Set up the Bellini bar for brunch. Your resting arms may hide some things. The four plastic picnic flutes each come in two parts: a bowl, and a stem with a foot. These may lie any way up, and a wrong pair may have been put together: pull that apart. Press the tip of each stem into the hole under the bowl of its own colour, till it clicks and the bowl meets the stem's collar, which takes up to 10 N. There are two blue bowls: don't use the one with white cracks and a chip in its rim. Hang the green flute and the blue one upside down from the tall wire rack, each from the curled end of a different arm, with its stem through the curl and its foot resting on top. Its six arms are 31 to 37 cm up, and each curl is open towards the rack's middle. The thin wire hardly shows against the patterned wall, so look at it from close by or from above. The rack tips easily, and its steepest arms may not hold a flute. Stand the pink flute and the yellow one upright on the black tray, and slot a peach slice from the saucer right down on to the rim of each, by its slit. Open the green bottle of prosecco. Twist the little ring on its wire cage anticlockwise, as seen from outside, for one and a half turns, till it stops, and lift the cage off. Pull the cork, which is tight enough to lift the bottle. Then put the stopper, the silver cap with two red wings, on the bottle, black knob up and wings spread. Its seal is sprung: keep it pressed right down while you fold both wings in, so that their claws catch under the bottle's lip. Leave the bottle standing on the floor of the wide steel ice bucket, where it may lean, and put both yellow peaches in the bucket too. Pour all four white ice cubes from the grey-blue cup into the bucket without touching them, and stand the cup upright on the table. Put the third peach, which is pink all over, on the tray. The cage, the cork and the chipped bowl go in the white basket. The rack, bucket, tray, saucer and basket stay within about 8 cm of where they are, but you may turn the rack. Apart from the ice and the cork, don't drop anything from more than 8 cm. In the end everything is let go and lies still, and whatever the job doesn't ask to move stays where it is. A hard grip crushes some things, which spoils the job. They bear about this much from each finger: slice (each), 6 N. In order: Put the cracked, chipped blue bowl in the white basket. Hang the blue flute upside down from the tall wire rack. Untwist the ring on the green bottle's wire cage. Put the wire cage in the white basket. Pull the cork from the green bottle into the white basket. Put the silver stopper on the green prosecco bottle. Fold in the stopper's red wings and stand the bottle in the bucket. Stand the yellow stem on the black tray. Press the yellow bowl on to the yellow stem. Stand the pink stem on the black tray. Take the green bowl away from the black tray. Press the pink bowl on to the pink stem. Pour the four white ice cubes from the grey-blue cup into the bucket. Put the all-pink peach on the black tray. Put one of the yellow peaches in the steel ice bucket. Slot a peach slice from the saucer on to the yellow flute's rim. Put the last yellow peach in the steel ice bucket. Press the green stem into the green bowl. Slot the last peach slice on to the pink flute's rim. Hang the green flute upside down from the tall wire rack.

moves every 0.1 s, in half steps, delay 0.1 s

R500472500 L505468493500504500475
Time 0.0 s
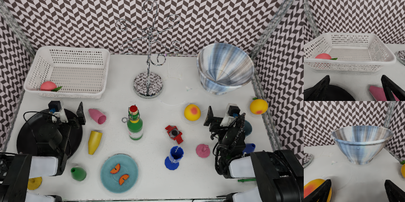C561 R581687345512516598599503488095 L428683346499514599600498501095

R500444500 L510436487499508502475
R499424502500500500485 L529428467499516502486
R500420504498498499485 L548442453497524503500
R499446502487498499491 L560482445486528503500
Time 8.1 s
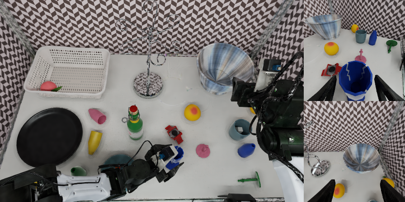C561 R582630342503537593600501497080 L533681297583526550552500414070

L511500505
L502500501501500498460
L502500501501500498460
L500500500500500500460
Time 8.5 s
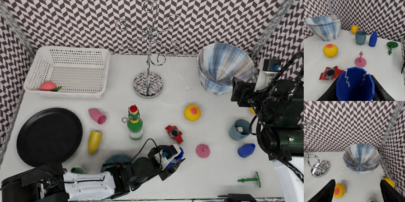C561 R582630342503537593600501497080 L534681297583525550551500414047

L500502500500500500460
L501502498500500500460
L500502500500500500460
L502472501
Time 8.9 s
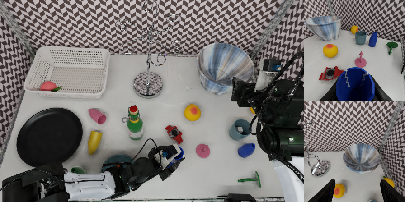C561 R582630342503537593600501497080 L534681297583525550551500414047

L503444499
L502422501
L498406499
L495440496
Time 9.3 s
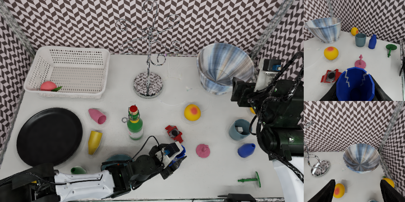C561 R582630342503537593600501497080 L535672298583524550551500414047

L493486495
L492516494497500507490
L493518495497500507490
L493514495
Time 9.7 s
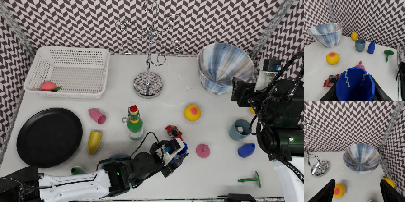C561 R582630342503537593600501497080 L535669298583523550551500414047

L493512495
L495510496
L495508496
L495508496
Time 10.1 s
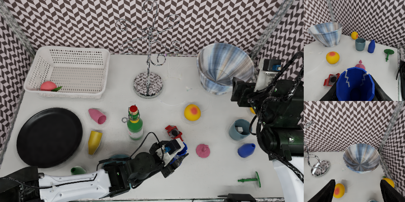C561 R582630342503537593600501497080 L535669298583525550551500414047

L495508496
L495508496
L495508496
L495508496
L495508496
L495508496
L495506496
L494506498
L494504498
L494502498
L496502498
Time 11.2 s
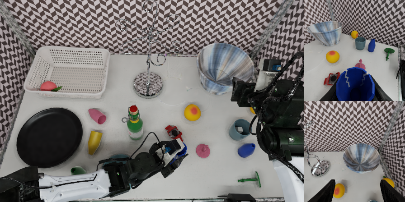C561 R582630342503537593600501497080 L535670298583525550551500414047

L496502498
L496502498
L497502497
L496502498
L496502498
L496502498
L496502498
L496502498
L472488504493496486490
L451474508487492473490
L432458513482488460490
L430430518478486448490
L434416518479486441490
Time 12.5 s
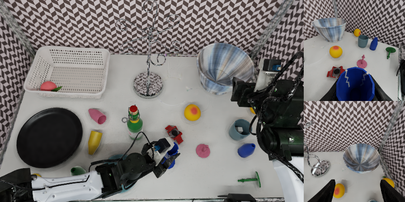C561 R582630342503537593600501497080 L525670300582522553556490418047

L435418516477486441490
L433426515477488441490
L431432515476488442490
R472496488501500513500 L432436513477488445490
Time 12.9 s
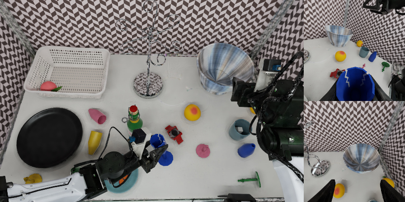C561 R582630342503537593600501497080 L514662303580508559558467425047

R445492475501500529500 L434436512477490447490
R444492473500500530500 L451446508482494456490
R440494467500502537500 L451452508483494458490
R441500465498506542500 L449456507483494458490
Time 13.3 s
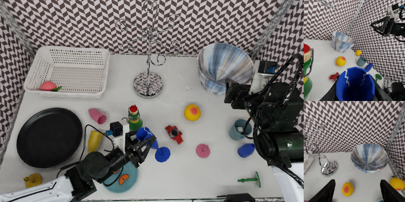C561 R574628339496535594599512500080 L505654305577497564554449433047

R445504471497506538500 L454464507484494465490
R445508466496508542500 L449456507484492461490
R445514466493510543500 L447456508482492460490
R451520471493510538500 L451468508484494465490
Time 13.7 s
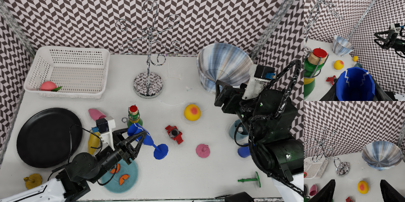C561 R562625333487532594595531503080 L498649307573490568547435440047

R452524469490510539500 L448470511482492464490
R450526469491512542500 L445474512478492465490
R453526472492510536500 L452478511481494468490
R451524471493512538500 L448476511479492467490
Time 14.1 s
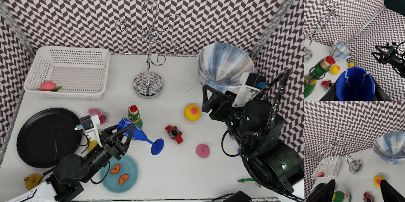C561 R550626327479531593587548504080 L489643309566482572537424447047

R450520470494514541500 L447480513477492467490
R454518475495512537500 L454490511479492472490
R452514474498514540500 L450484512478492469490
R452510474499516545500 L447484513477492467490
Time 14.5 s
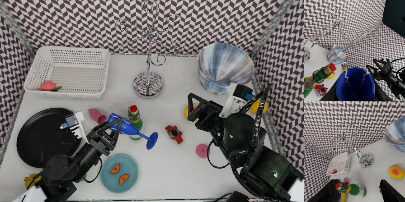C561 R541627321474530592578563502080 L482638310560478576527415454047

R455510477499514539500 L453488513477492471490
R454510476500514541500 L451480514479492467490
R447512476499514543500 L448476515478492465490
R451516477499512539500 L453472513481492468490
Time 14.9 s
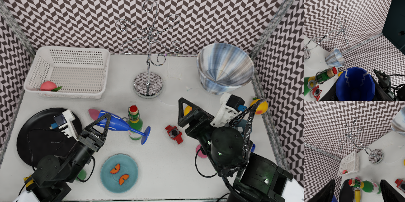C561 R531627315469524592564577502080 L474637313553478582517408465047

R446514478498512540500 L450460512482492464490
R445514475499514543500 L448456511482492460490
R450514475499510539500 L452462511484494465490
R448514474498510540500 L472472506488498476490
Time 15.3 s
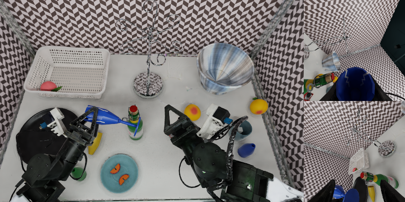C561 R520629309464519592549587501080 L466633315544477587504404473047

R444512473499512545500 L488482502493500486490
R448512474499510539500 L499486497497502492490
R446516473499510539500 L501488498499502493490
R454514476499510539500 L499484497500502494490
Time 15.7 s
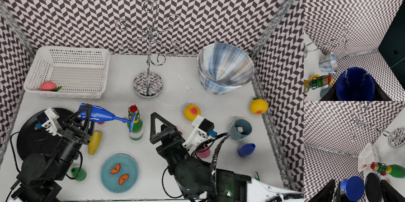C561 R510629305463513592532595500080 L464632315542478588500403476047

R452512474499508539500 L496482498502502494490
R468514482499508528500 L499482497
R475514487499508523500 L499482497
R479514487499506519500 L500482496
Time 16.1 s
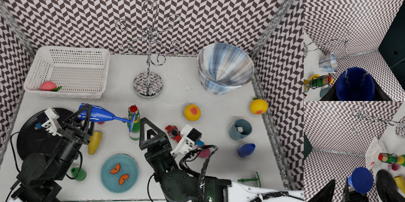C561 R503629302463506593516599500080 L464632315542478588500403476047

R476520486499504517500 L500482496
R478522486499504513500 L500482496
R481522488498504510500 L500482496
R483522489499502508500 L500482496
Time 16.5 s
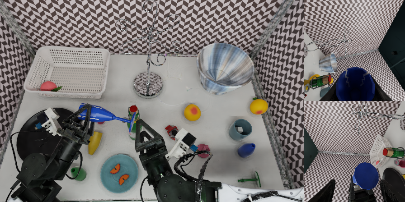C561 R500629300463503593507600500080 L464632315542478588500403476047

R483522489499502508500 L499482497
R483522489500502506500 L499484497
R484524487498502504500 L499488497
R489524489 L499492497
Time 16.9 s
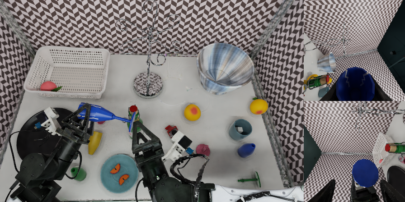C561 R497629299463501593501600500080 L464631315543477587498403475047

R494524493 L500494500
R498522495 L500494500
R496524494 L500494500
R496526494 L500494500
